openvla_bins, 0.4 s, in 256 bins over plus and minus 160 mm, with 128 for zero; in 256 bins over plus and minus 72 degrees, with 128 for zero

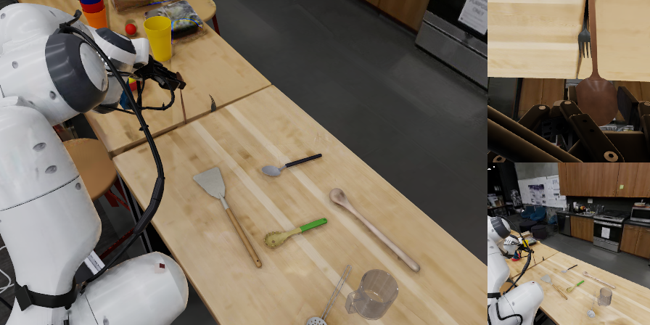R -189 -233 1202, 62 15 77, -55 -62 56, 48. Camera 919, 0 -66 -75

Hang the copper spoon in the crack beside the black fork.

142 143 163 128 128 128 23
